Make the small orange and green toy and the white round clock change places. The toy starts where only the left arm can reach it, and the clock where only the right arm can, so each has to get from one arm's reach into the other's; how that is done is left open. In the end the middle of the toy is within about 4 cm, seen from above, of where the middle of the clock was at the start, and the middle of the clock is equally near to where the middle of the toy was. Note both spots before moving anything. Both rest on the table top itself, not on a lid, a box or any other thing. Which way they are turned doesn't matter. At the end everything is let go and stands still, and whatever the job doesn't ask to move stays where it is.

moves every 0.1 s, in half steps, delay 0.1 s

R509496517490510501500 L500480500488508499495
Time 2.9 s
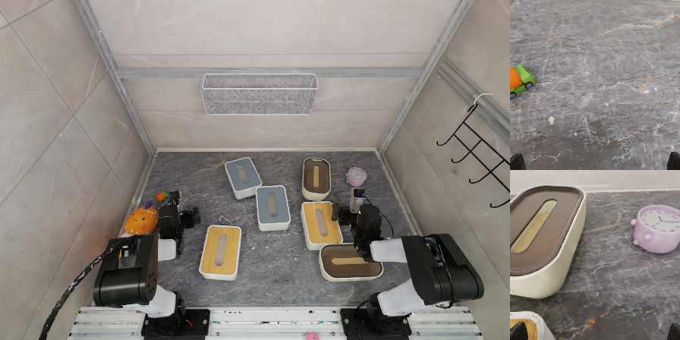C550 R588697377499540592600504500095 L429701374488550586599499515095

R518492533482520499500 L500458500476518500495
R527484550474528502500 L493436509468526500493
R532482554470534502500 L485430511462530502493
R537498546464538502500 L478468505450534503493
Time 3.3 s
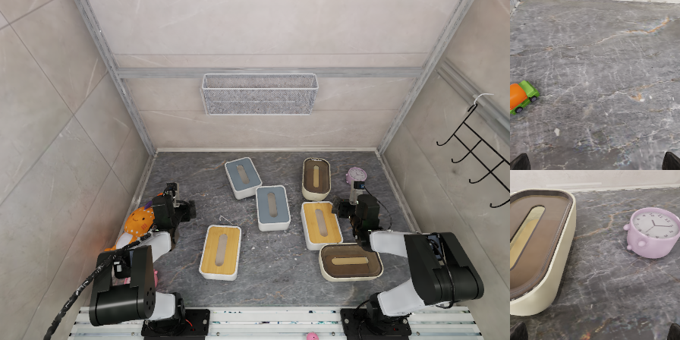C550 R590693384505546589600504492095 L427692377492555583600500509087

R539516538458538505500 L476498498440538502493
R538526534454540505500 L470520500438538502493
R538522532454540507500 L468528500438538502493
R540518531456540509500 L466530500442540504493
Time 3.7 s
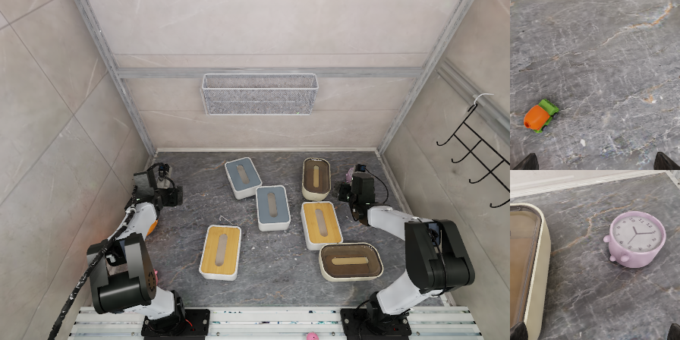C550 R594691394517559579597504476095 L420685383500572570600504496076

R542518529458542509500 L464528502446540506495
R544524527459542511500 L462530502448538507500
R548528525459542511500 L462532502449538509500
R549530521459544513500 L460536501449538511500
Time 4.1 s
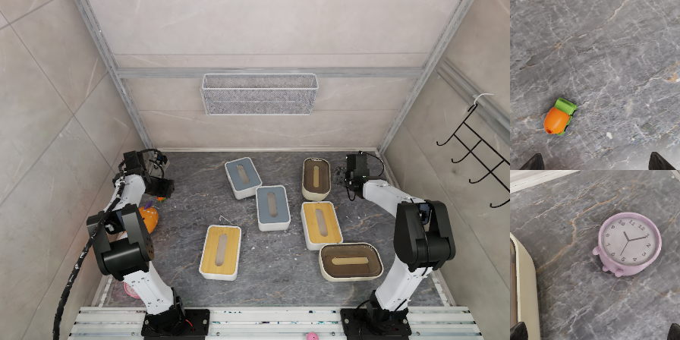C550 R597691402524571566592504462095 L412687388505585553598506481070

R547532519461542513500 L456540499449536515500
R536526502468532508500 L471534484461526511500
R534528496470530508500 L474536478463522510500
R530526494472528508500 L476534475465520510500
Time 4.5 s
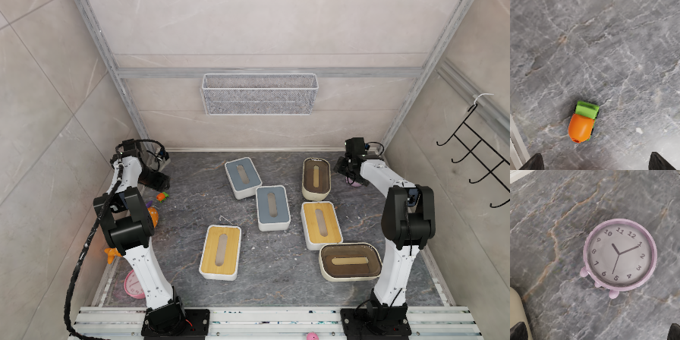C550 R602694410529583549583504445095 L405692394505594533592508463070

R531520508476528508500 L469530490469518512500
R526518498480522505500 L477528487474514508500
R523520490480520505500 L483526481474512506500
R519518491482516505500 L487522483476512506500
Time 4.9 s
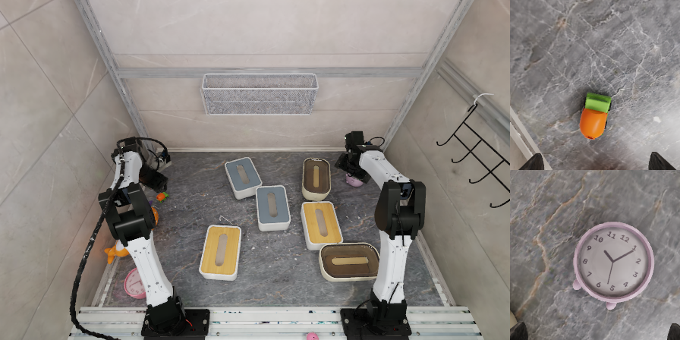C550 R605696414530587539577502436095 L401696395502598522589509455070

R518516499484516507500 L487520489480510505500
R518516497484514507500 L489522487480510505500
R516518495484514507500 L491524487480510503500
R516518495484514507500 L491522491482510503500
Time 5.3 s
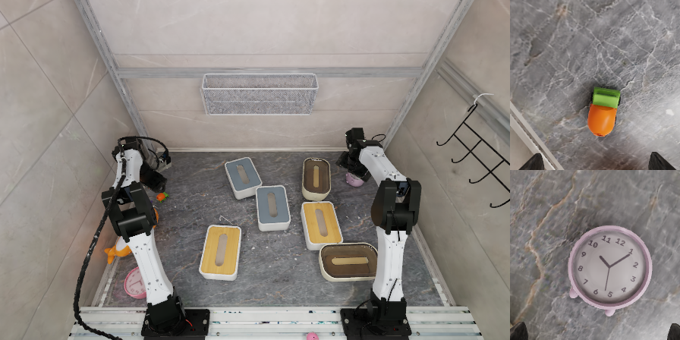C550 R606697415529589534574501432095 L399698395499599516587509451070

R514518495486512505500 L493520490482508503500
R511516489488510505500 L499516486484506501500
R509514483488508503500 L501512484488504501500
R509510485492506503500 L503510482490504499500
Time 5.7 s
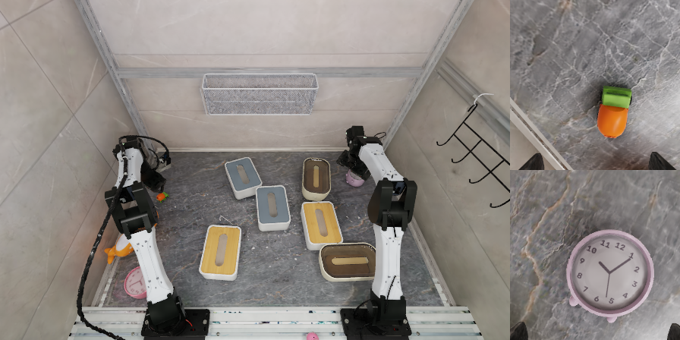C550 R607698417529591530571501429095 L397700396496599512585510448070

R507508491494504500500 L505510484490504499500
R509510491494504500500 L505510484492502497500
R508510493 L505510486492502497500
R506506496 L505508488492502497500
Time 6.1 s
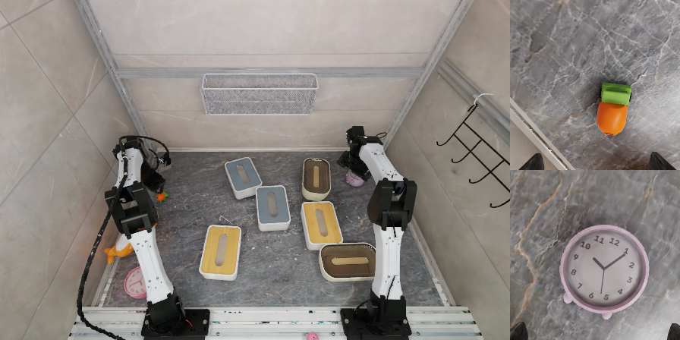C550 R608698415528592527570500428095 L396700396496599511584510447070

R502502498 L505508492494502496500
L504506496
hold
L500498502
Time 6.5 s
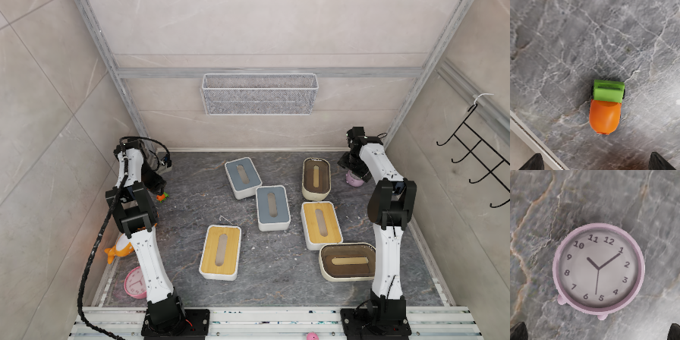C550 R608699415528593525569499427095 L397701394497600507584507446070

L500496504
L500496504
L500496504
hold
hold
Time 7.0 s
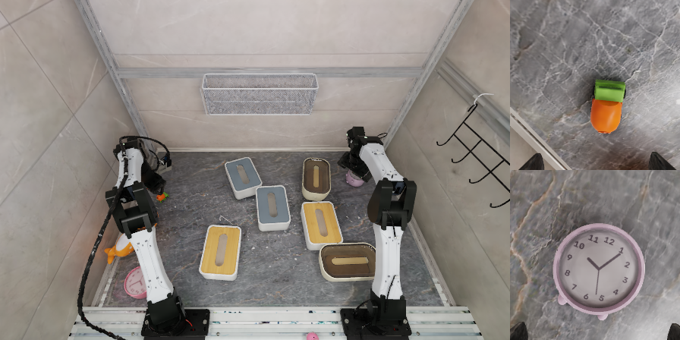C550 R608699415528593525569499427095 L397701394497600508584507446070

hold
R511518509
R523536519
R532562526 L508528499
R538578530 L516552497
R528556522 L514552493
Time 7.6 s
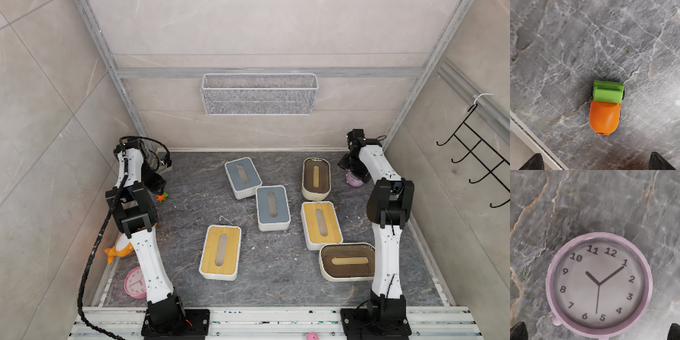C550 R611705417529593524568498426095 L397703394498600507584505446070

R517542521 L506544504
R511530521506494500500 L499532522512498505500
R509528519504494500500 L499530522510498505500
R511532513 L501528516508498503500
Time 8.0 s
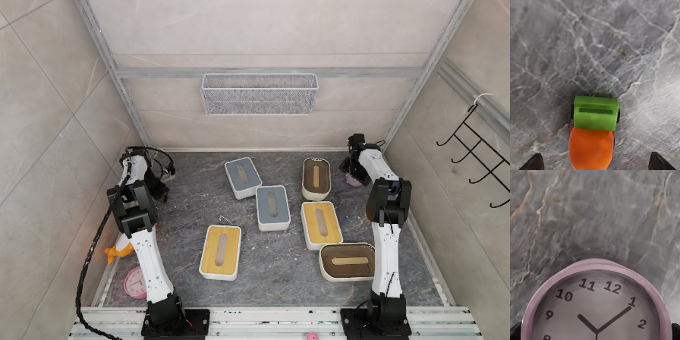C550 R614712419529592525567498426095 L398713392499600504584503446070

R508528505 L501514514506498504500
R506516504 L503512508
R502502506502496502495 L504508504502498502495
R503498508504496502495 L504508502502498502495
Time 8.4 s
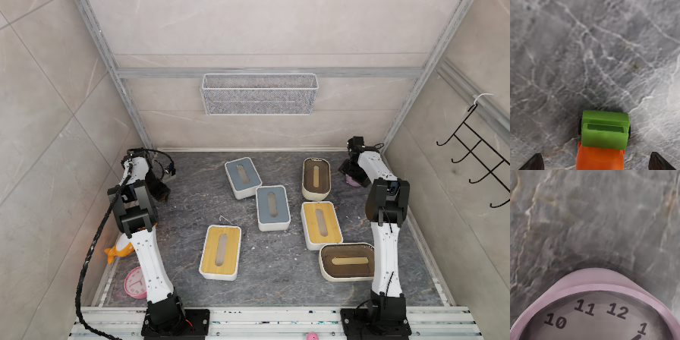C550 R615716420530593524568497426094 L398714394498600507584506446069

R502498506502496502493 L506510500500498502493
R502498504502498502493 L506508500500498500493
R502498502500498502493 L504502500500498502493
R502498500500498500493 L500500500500500502493
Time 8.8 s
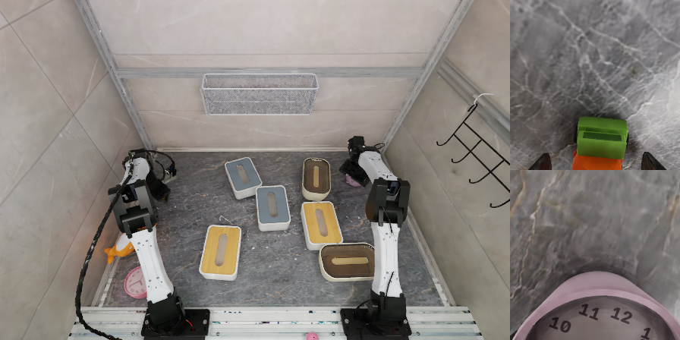C550 R615716420529592525568498427086 L398715394498600507584506446060

R500498500500498500493 L498498498500500502493
R500498500500500500493 L498496500500500502493
R498498500500500500493 L496496500500500502493
R498498500500500500495 L498494500500500502493
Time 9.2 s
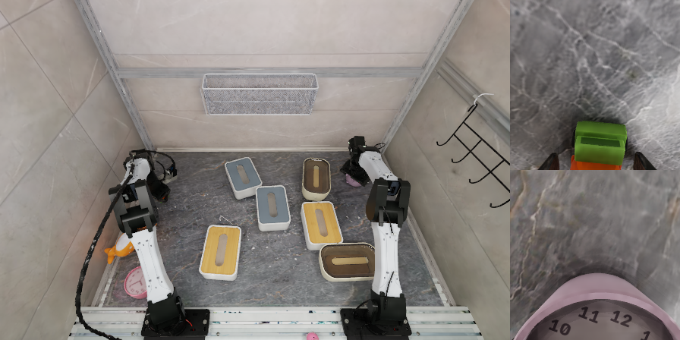C550 R615716421529592525569499427079 L399716394498600507584506446049

R498498500500500500495 L498494500500500500493
R498498500500500500506 L498496500500500500493
R500498500 L500494500502500500493
L500496500502500500493
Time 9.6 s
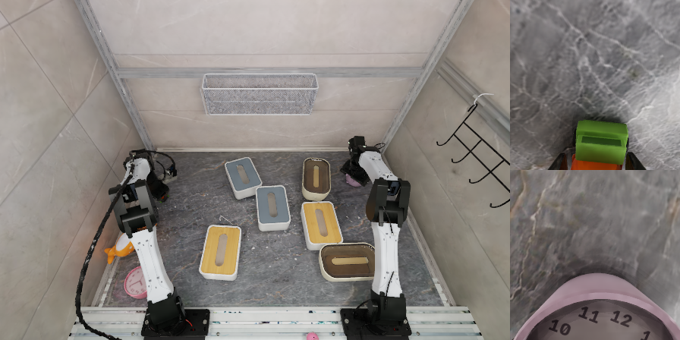C550 R615716421529592525569499427079 L399716394497600507584506446038

L500496500500500500493
L500494500502500500493
L500494500502500500493
L500494500502500500495
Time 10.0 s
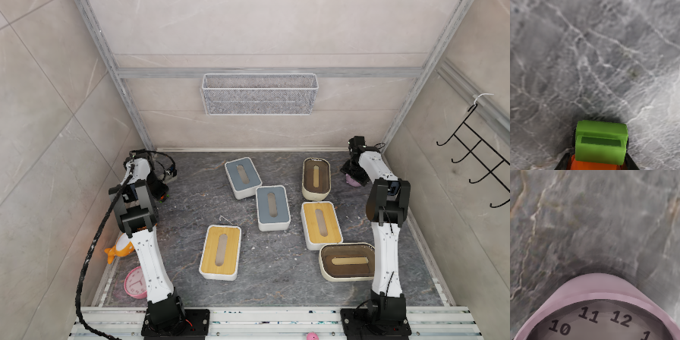C550 R615716421529592525569499427079 L399716394497600507584506446033

L500494500502500500495
R498474494 L500472500500500500506
R497450490 L500448500
R496414476 L500410498
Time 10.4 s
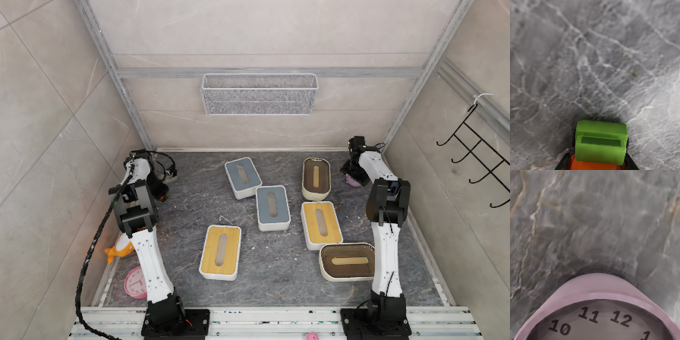C550 R615716420528593524569498427079 L399716394497600507584506446033

R494378466 L500382498
R494362464506500500500 L503380490
R494358466510500499500 L505392484
R494398474508500499500 L507432480
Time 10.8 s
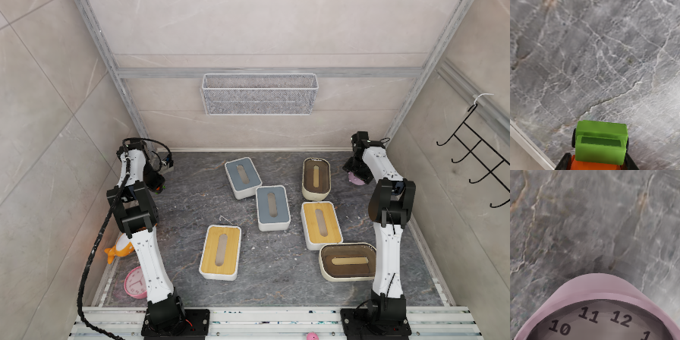C550 R615705416528593523569497427079 L398701396496599510584509447033

R495442482 L507466480494500498500
R495476486 L507488482494500496500
R495486490 L503492488
R496484494 L501492492
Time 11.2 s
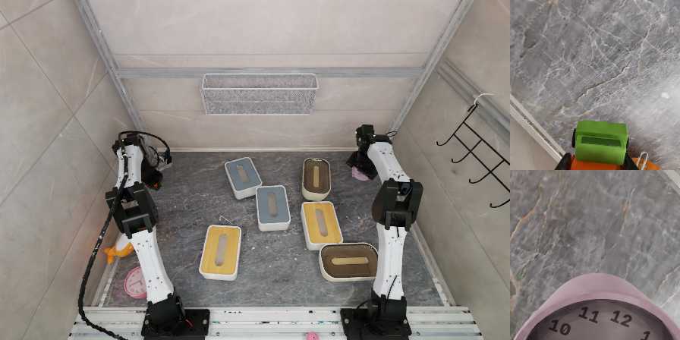C550 R615697414528593525569499427079 L399695394497600508584507446033

R496484494 L502492496
R498484496 L502490498
R498484498 L500490500
R500480502 L500492502
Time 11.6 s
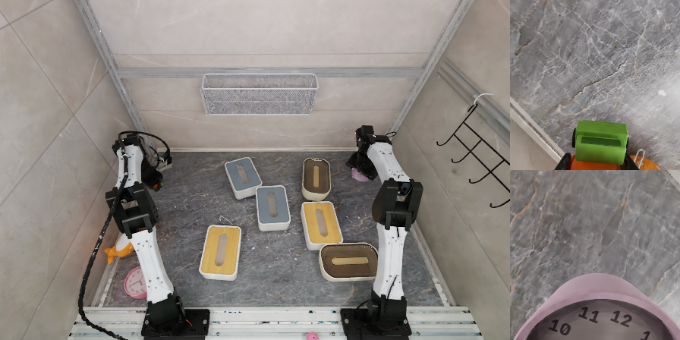C550 R615697413528593523569498427079 L399695393497600507584506446033

R500482502 L500490504
R502490502 L500492504
R500498500 L500494504
L500496504
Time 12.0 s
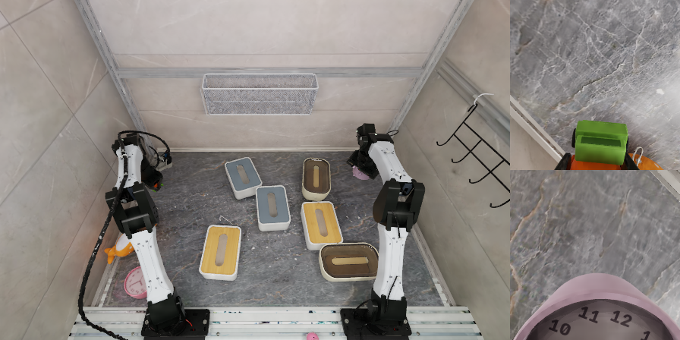C550 R615694413528593525569499427079 L399694393497600507584506446033

R500504500
hold
L500504500
L500506498
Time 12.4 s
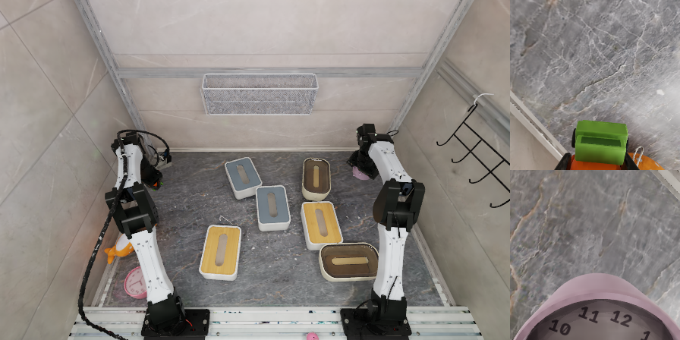C550 R615694413528593525569499427079 L399694393497600509584507446033

L500506498
L500506498
L500506498
L502506496
L527498482498506500500
L552494469498514500500
L572484461500522500500
L578472473506528504500
L579474477510530503500
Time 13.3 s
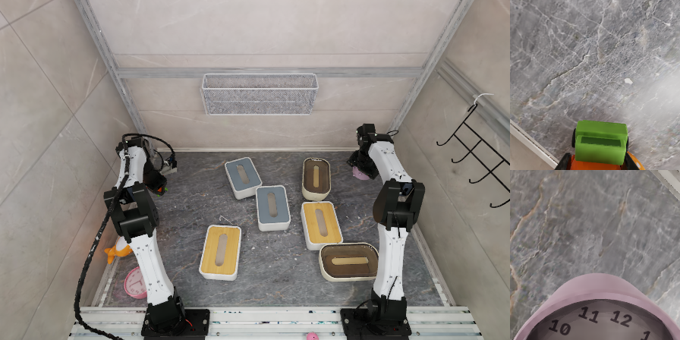C550 R615694413528593525569499427079 L407693386499600504581503441033

L551488487508522501500
L549496485504520502500
L553498483504522502500
L568498468502526502500
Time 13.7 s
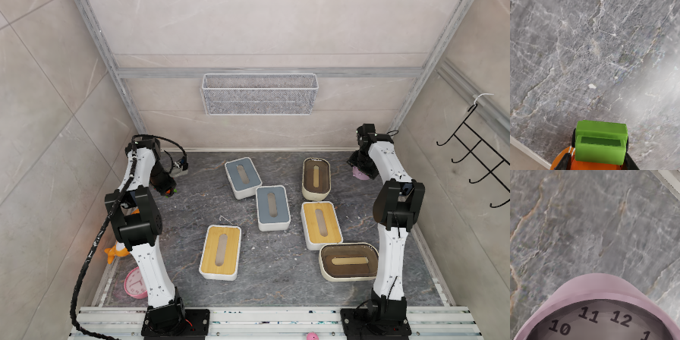C550 R615694413528593525569499427079 L417690382499600507573505432033

L555494478504522502500
L555492480506522502500
L557498478504522502500
L570504465502526500500
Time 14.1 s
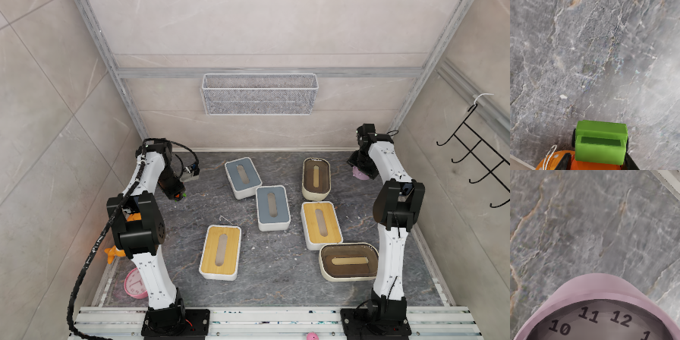C550 R615694413528593525569499427079 L427688376500600507564506424033

L555502478502522500500
L555502478502522500500
L559504476504522502500
L570508463502526502500
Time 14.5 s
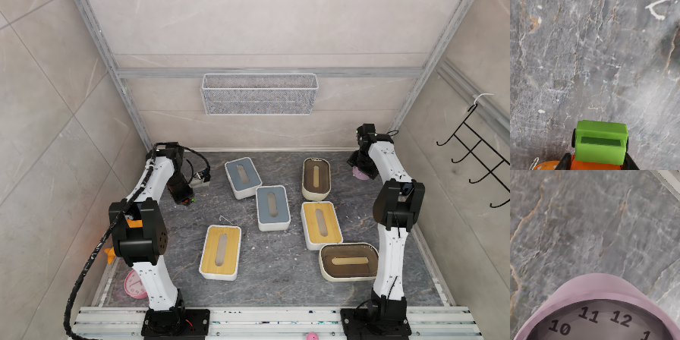C550 R615694413528593525569499427079 L437688371501600508555506417033

L556504474502520502500
L555502478502520502500
L557506476502520502500
L568510464500524502500
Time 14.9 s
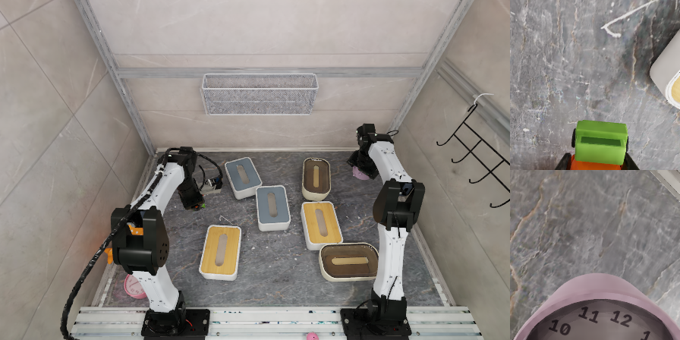C550 R615694413528593525569499427079 L447687365502600508544506411033

L552506473500520502500
L550504475502518502500
L554506472502520502500
L568508462500524502500
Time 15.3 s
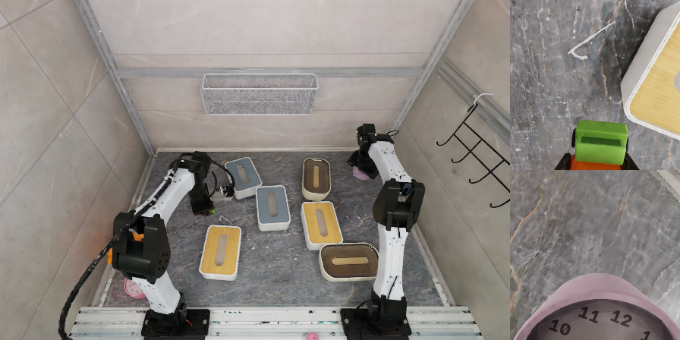C550 R615694413528593525569499427079 L457687360503600508533506406033

L554506472500518502500
L550506475500516502500
L554508470500516502500
L566508462500520502500
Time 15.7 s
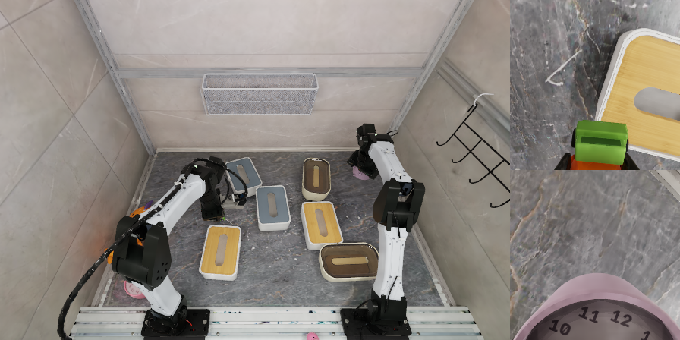C550 R615694413528593525569499427079 L467687355504600507521506403033

L552506471502516502500
L550506475502514502500
L556508472502516502500
L568508466500520502500
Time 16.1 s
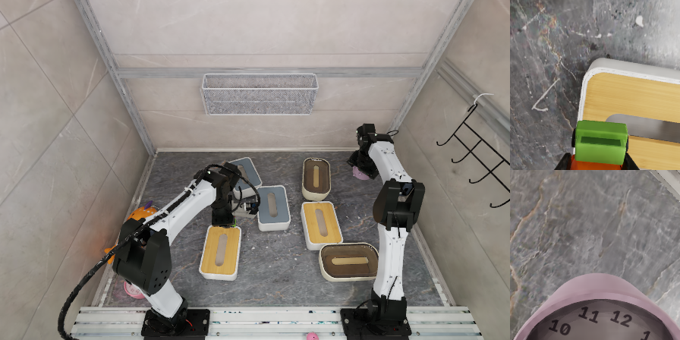C550 R615694413528593525569499427079 L476687349505600507510506401033

L552508473500514502500
L548512475500514502500
L554516472500514502500
L568520468500520502500
